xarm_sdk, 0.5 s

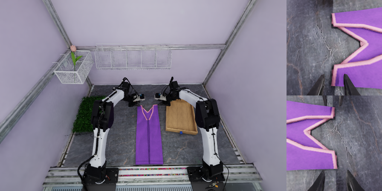R 484 -79 49, 15 66 -74, 98 -3 18, 36. L 484 88 40, 12 -63 -77, -99 0 -16, 31. Camera -51 57 790, 64 -1 -77, -2 -100 0
right.set_servo_cartesian([484.3, -79.0, 49.1, 166.3, -40.7, 97.6])
right.set_gripper_position(330)
left.set_servo_cartesian([484.4, 87.8, 39.7, -168.3, -38.5, -97.4])
left.set_gripper_position(287)

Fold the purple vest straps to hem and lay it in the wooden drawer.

right.set_servo_cartesian([484.4, -79.0, 49.0, 166.2, -40.8, 97.6])
right.set_gripper_position(334)
left.set_servo_cartesian([491.7, 85.7, 49.7, -165.3, -40.4, -101.7])
left.set_gripper_position(300)
